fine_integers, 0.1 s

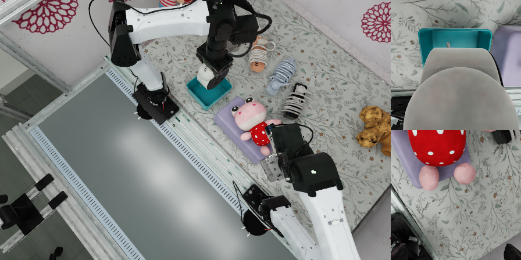R 120 -192 193, 35 -4 -94, 88 -31 35, 91. L 177 179 189, -2 -1 -100, -5 -100 1, 58. Camera -134 -61 863, 17 18 -97, 72 -69 0
12002,-19231,19273,23357,16777,3953,9125,17664,17891,18857,31349,-793,-291,5783

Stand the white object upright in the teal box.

12018,-19222,19300,23356,16776,3960,9240,17714,17996,18306,31393,-804,-177,1735
